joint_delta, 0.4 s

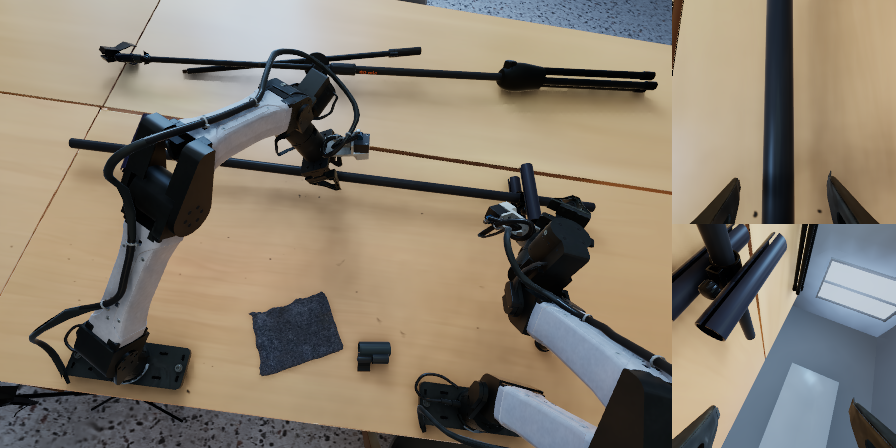R joints -7 75 20 37 30 -98, 341 -437 152, 77 -59 -26, 38 9 92, 91. L joints -27 139 116 -52 31 57, 434 -4 49, -2 -56 -83, -100 -3 5, 59. Camera 2 -2 716, 42 -2 -91, 12 -99 8

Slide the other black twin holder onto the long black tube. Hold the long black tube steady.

R500500500500500500501 L500496671334493502501
